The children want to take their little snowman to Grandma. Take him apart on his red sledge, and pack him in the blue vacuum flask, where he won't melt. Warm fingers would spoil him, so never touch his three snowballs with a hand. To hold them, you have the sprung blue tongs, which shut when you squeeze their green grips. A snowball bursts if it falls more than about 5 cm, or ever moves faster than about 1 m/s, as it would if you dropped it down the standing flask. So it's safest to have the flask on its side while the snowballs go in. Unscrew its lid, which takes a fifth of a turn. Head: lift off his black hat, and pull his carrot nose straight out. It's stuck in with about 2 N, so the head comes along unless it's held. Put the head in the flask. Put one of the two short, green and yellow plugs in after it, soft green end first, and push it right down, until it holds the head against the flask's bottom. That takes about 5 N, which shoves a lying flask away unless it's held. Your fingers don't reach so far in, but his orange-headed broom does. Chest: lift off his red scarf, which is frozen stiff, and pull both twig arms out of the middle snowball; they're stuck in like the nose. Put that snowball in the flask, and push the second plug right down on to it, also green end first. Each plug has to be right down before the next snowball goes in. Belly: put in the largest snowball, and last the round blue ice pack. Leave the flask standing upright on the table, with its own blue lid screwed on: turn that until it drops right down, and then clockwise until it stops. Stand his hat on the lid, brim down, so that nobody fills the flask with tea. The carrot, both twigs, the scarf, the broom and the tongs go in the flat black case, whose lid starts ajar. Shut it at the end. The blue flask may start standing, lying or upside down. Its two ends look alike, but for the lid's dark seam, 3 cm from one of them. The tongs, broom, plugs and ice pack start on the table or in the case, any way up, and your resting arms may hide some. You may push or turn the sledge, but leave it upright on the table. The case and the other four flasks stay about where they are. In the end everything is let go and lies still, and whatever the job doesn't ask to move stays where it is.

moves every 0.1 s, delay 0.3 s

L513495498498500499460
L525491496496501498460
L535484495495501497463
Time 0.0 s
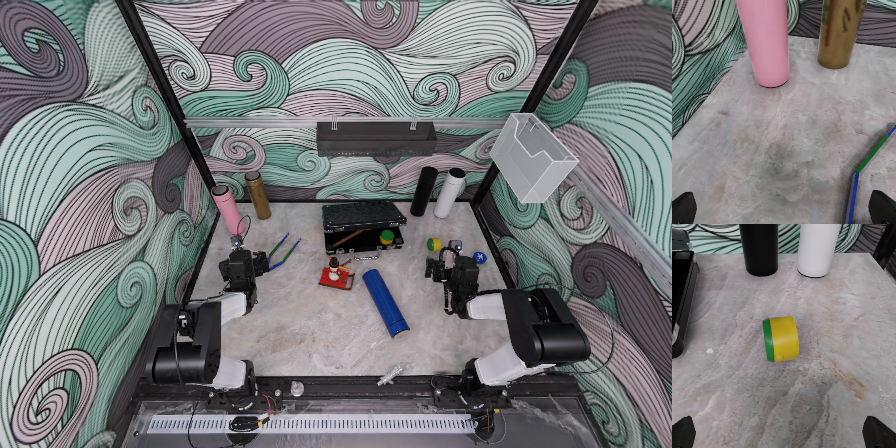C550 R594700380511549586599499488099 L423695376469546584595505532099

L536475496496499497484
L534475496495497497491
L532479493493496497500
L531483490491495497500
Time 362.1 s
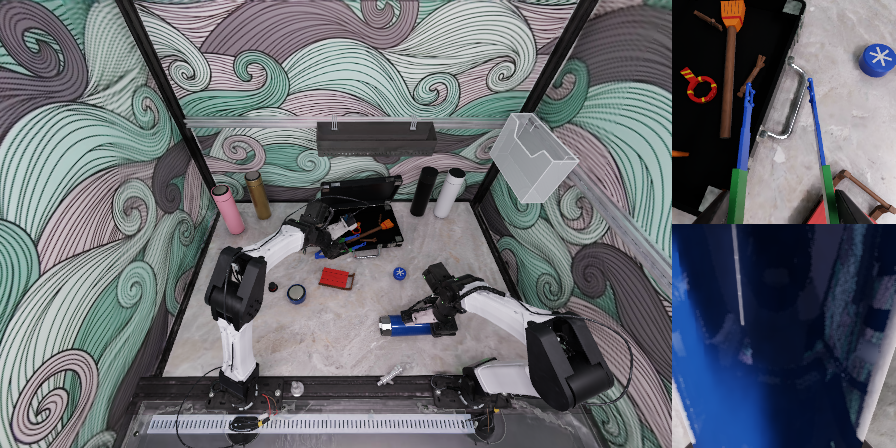C550 R575715327505600505498495600065 L507691390559575531545501411059

R496500499 L517503550505486500500
R496500499 L520506548505486500500
R496500499 L522509546506486500500
R496500499 L523511545507486500500
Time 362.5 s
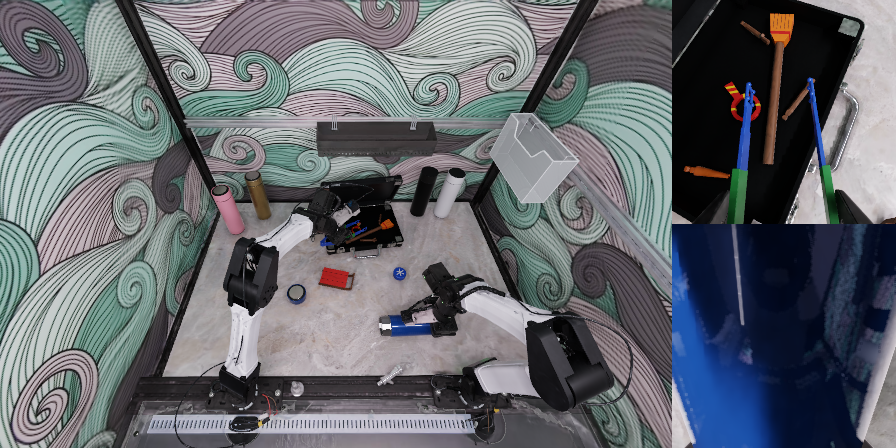C550 R575715327505600505498495600065 L510692403553576539555504417059

R496500499 L522513543507486499500
R496500499 L522512542507487499500
R496500499 L516505534507489498500
R496500499 L512504529507491498500
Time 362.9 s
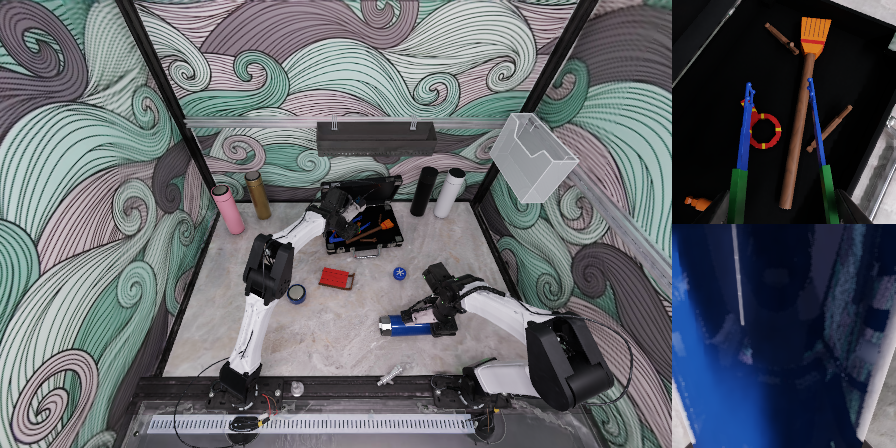C550 R575715327505600505498495600065 L516699413546577544564506423059

R496500499 L510503524507492498500
R496500499 L510503524508493498500
R496500499 L511502522508494497500
R496500499 L510501520508496497500
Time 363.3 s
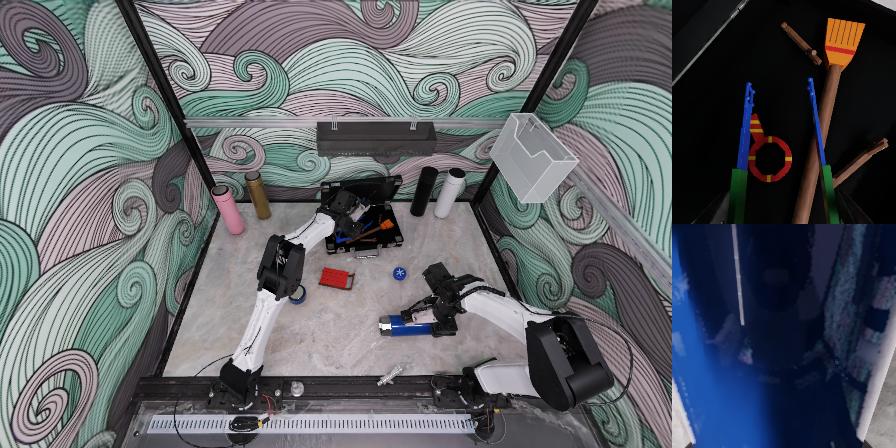C550 R575715327505600505498495600065 L519705419541578548569507428059

R496500499 L510496520509497496500
R496500499 L510493521510497496500
R496500499 L510493520510498495500
R496500499 L509496519509498496500
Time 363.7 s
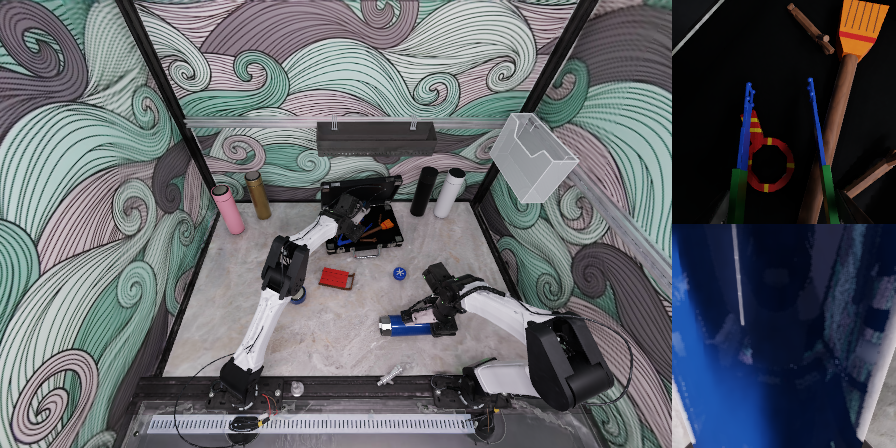C550 R575715327505600505498495600065 L520711419538579547571507430059

R496500499 L509499517508498496500
R496500499 L508500516507498496500
R496500499 L507499515507498497500
R496500499 L507497514507498497500
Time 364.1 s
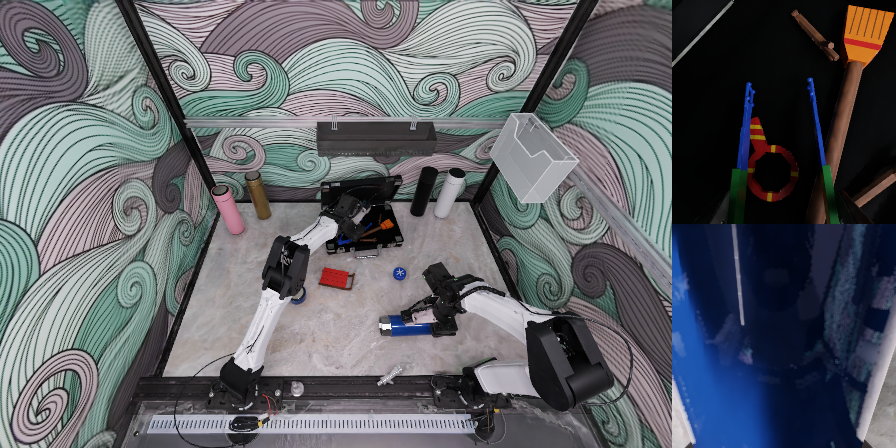C550 R575715327505600505498495600065 L520711420539578549571508430059

R496500499 L507496514507498497500
R496500499 L507496514507498497500
R496500499 L507497513507498497500
R496500499 L506496512506499497500
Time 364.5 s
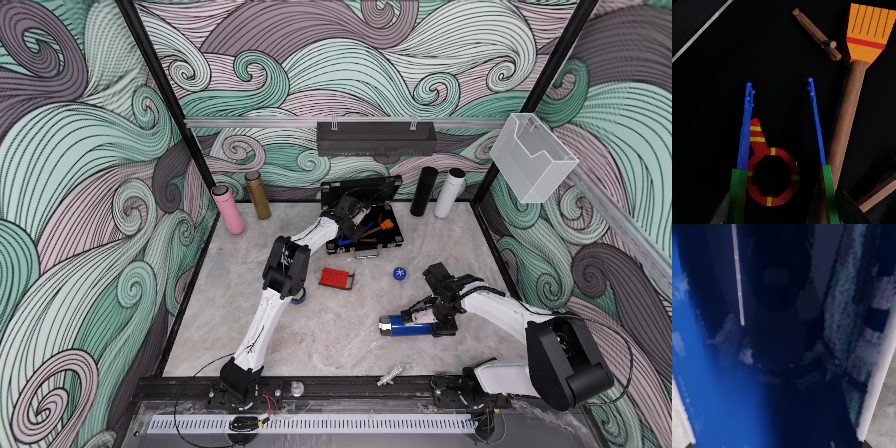C550 R575715327505600505498495600065 L520711421539577550572508431059

R496500499 L505495510505499497500
R496500499 L504494507504499498500
R496500499 L502493505
R496500499 L502494503
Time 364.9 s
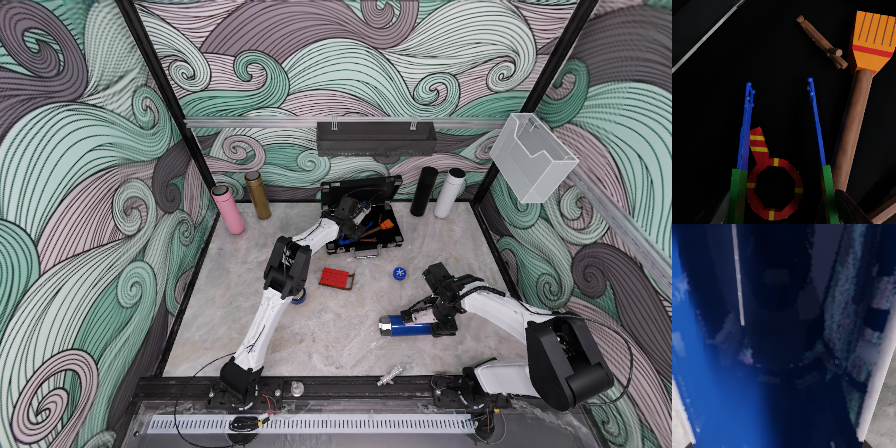C550 R575715327505600505498495600065 L521712423540575553572510432059

R496500499 L501496501
R496500499 L500497501
R496500499 L500497500
R496500499 L500497500
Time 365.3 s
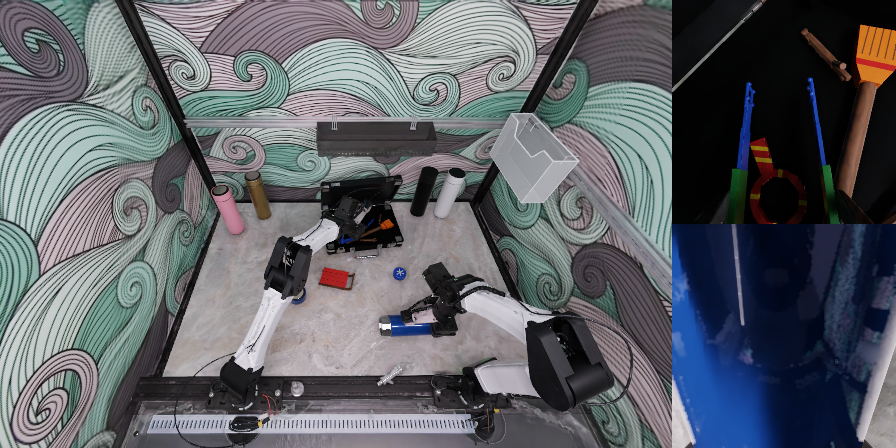C550 R575715327505600505498495600065 L522711424540573555573511433059

R496500499 L500497500
R496500499 L500497500
R496500499 L500498500
R496500499
R496500499
R496500499
R496500499 L500499500499501500517
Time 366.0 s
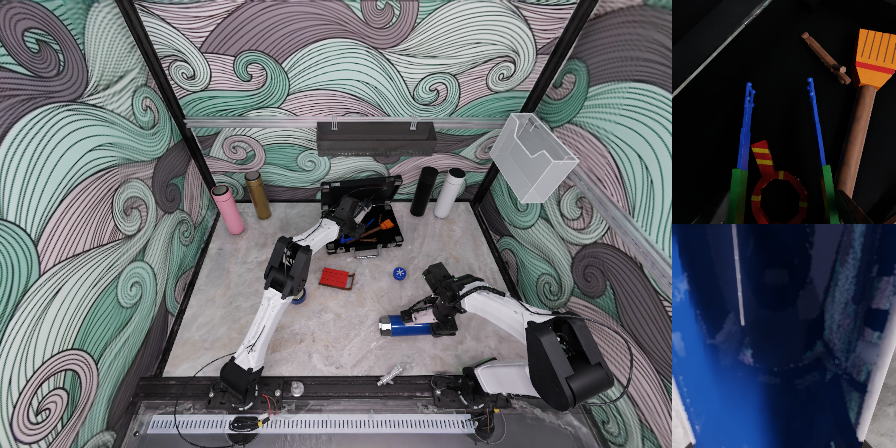C550 R575715327505600505498495600065 L522711424540573555573511433059

R496500499 L500499500499501500517
R496500499 L500500499499501500510
R497500499 L499505498
R497500499 L498507497
R496500499 L498507497
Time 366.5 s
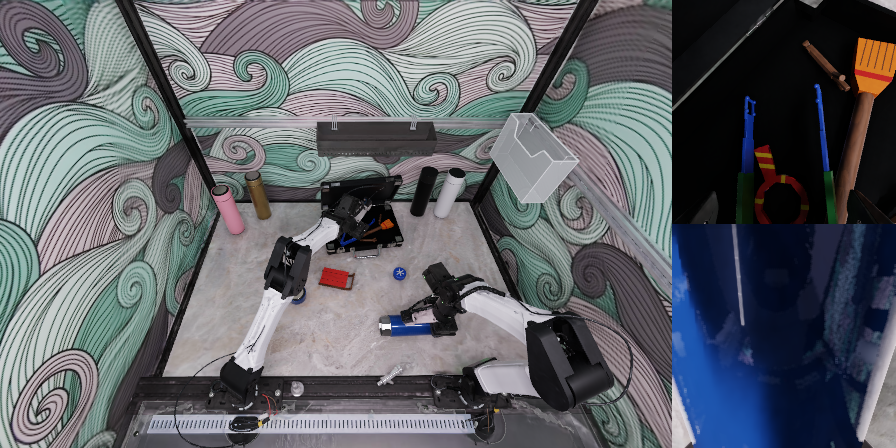C550 R575715327505600505498495600065 L523709425541572556573511433075

R496500499 L488491494497499501500
R497500499 L479475491497498502500
R497500499 L489468480497502502500
R496500499 L501457473499507500500
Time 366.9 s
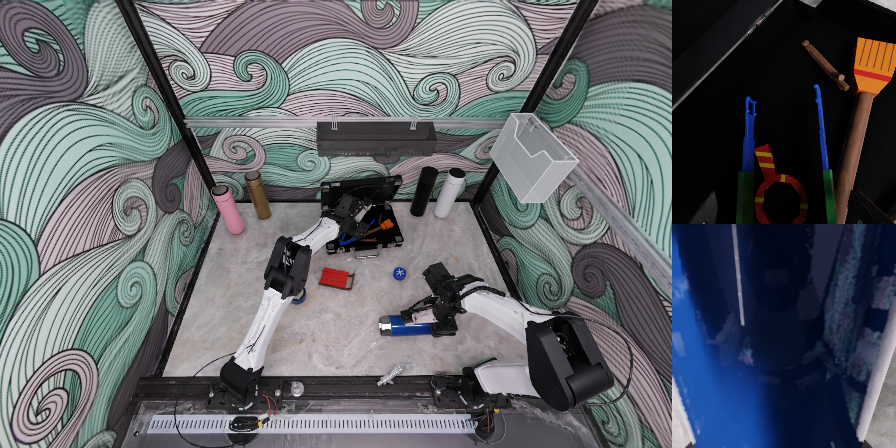C550 R575715327505600505498495600065 L522710424540573555573510432076

R496500499 L514453472501510498500
R496500499 L521465469501512498500
R497500499 L526480465500513499500
R497500499 L525494462498512501500
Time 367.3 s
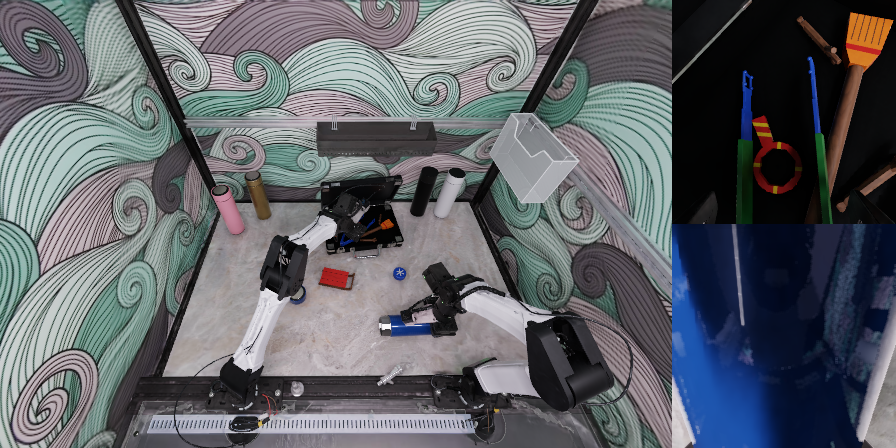C550 R575715327505600505498495600065 L520704419540577550571509430076

R496500499 L524497464497511501500
R496500499 L522493466498510501500
R497500499 L522489467499511500500
R497500499 L523487464499512500500
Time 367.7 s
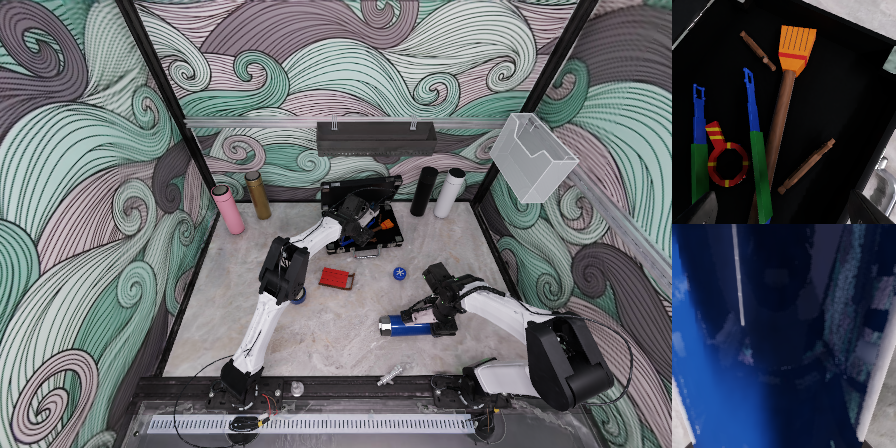C550 R575715327505600505498495600065 L528705408545579542562507422076

R497500499 L524485462498513500500
R497500499 L525485460498513500500
R497500499 L525486459498514500500
R497500499 L524487459497514500500
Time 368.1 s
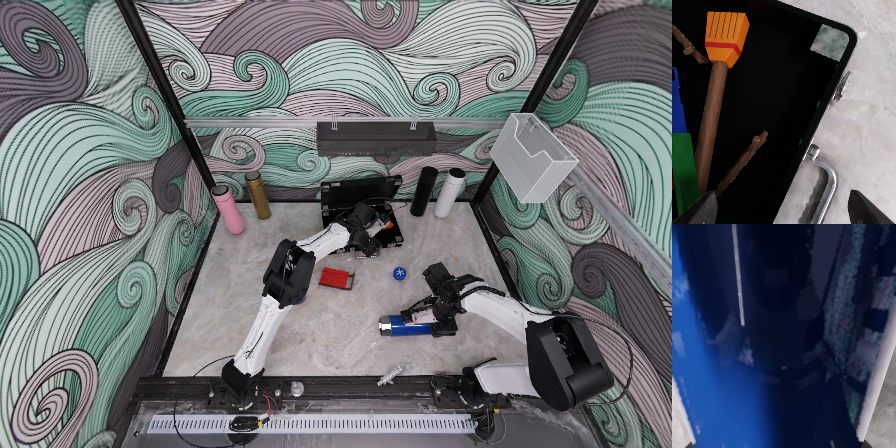C550 R575715327505600505498495600065 L536708398547581534553505415076

R497500499 L522487461497513500500
R497500499 L515486471498510499500
R497500499 L513486476499508499500
R497500499 L511485479499508499500
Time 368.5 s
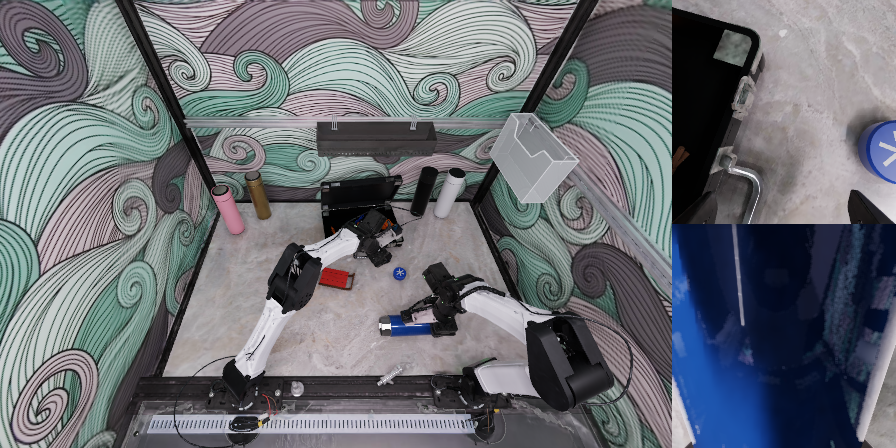C550 R575715327505600505498495600065 L544709387549584524541502409076

R497500499 L511485479499507499500
R497500499 L511485481499507499500
R497500499 L510483486500505498500
R497500499 L509483489500505498500
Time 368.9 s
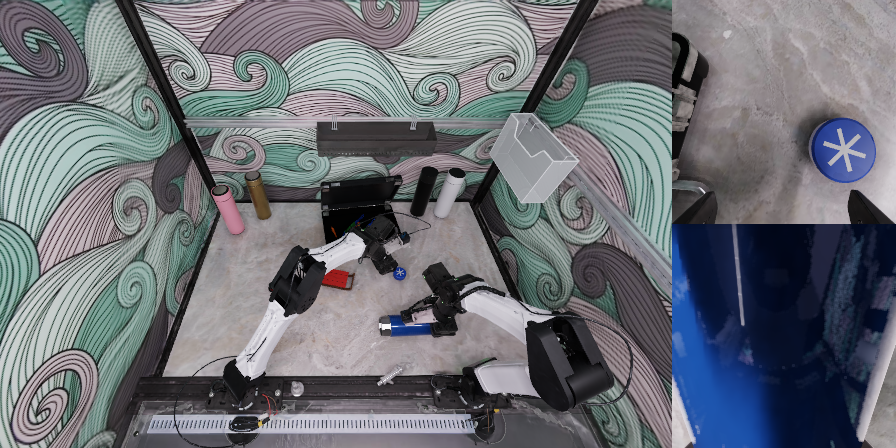C550 R575715327505600505498495600065 L547710380550585518534500406076

R497500499 L508483492501504497500
R497500499 L508484492501504497500
R497500499 L508486490500504498500
R497500499 L509486489500504498500
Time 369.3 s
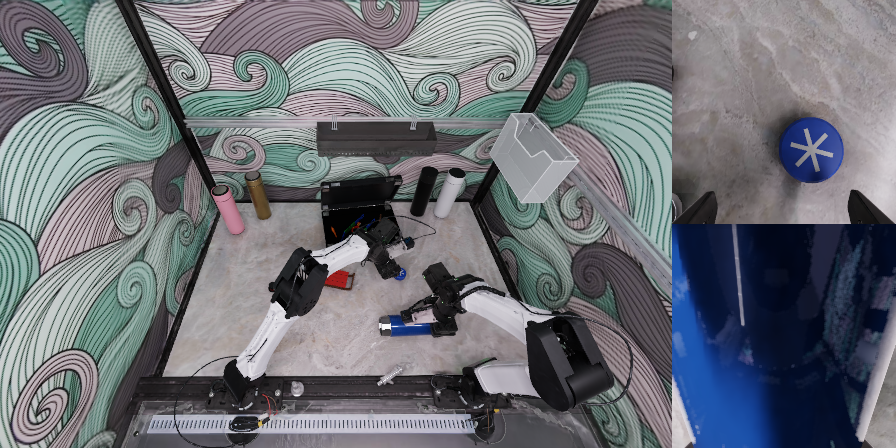C550 R575715327505600505498495600065 L550709377550585515530498405076

R497500499 L509486489500504498500
R497500499 L507487493501503498500
R497500499 L505487496501503498500
R497500499 L503487498501502498500
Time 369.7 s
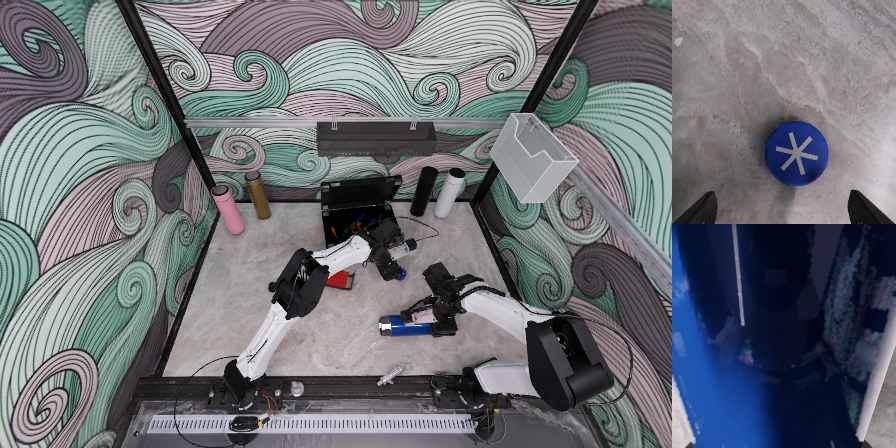C550 R575715327505600505498495600065 L551709374550586513528498404076

R497500499 L503487498
R497500499 L503488499
R497500499 L503488499
R497500499 L503488499
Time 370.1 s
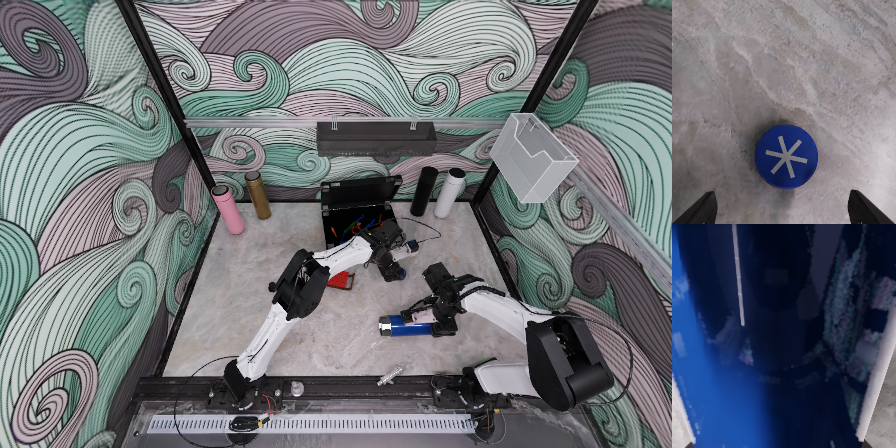C550 R575715327505600505498495600065 L552709373550586512527498404076

R497500499 L502490499
R497500499 L501492499
R497500499 L501492499
R497500499 L501492500
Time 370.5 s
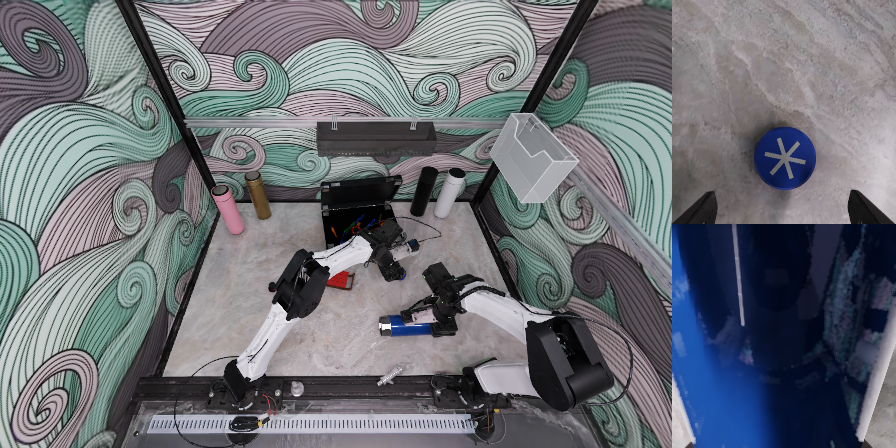C550 R575715327505600505498495600065 L552708373551585511526497403076

R497500499 L501494500
R497500499 L500497500
R497500499
R497500499
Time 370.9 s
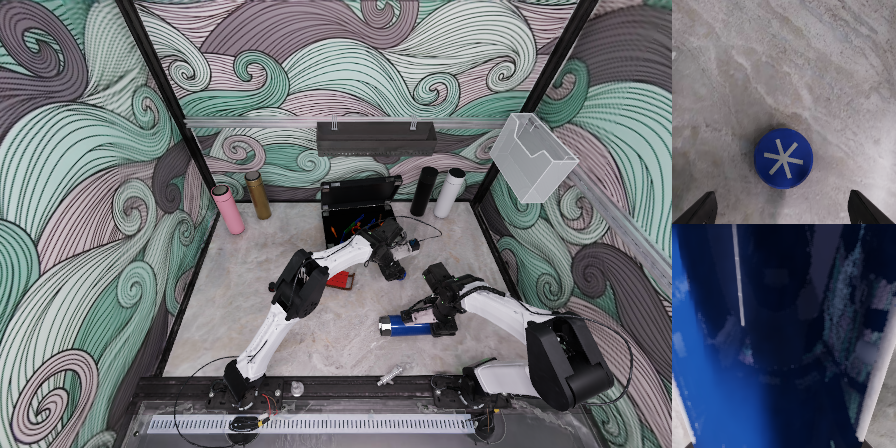C550 R575715327505600505498495600065 L553706373552585512526498403076

R497500499
R497500499 L505508501500500500492
R497500499 L510514502500500500492
R497500499 L510515502500500500495
R497500499 L510522503
